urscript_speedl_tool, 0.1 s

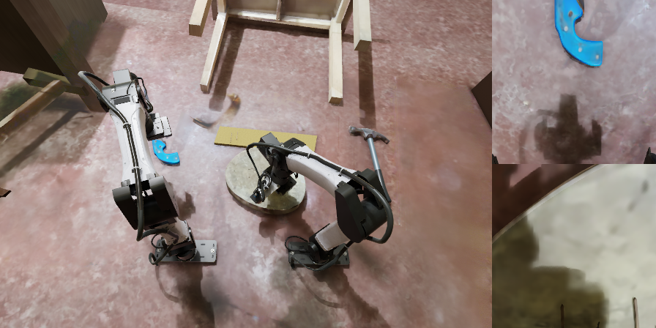R 126 842 367, -1 100 1, -67 -1 74, 22. L -278 672 453, -9 97 21, 94 1 33, 90. Camera 915, 2 88 48, 100 -2 0

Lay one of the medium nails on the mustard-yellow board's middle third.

speedl(in_tool([0.000, 0.000, 0.000, 0.00, 0.00, 0.00]), a=5) # right
rq_move(196) # right
speedl(in_tool([0.000, 0.000, 0.000, 0.00, 0.00, 0.00]), a=5) # left
rq_move(1) # left
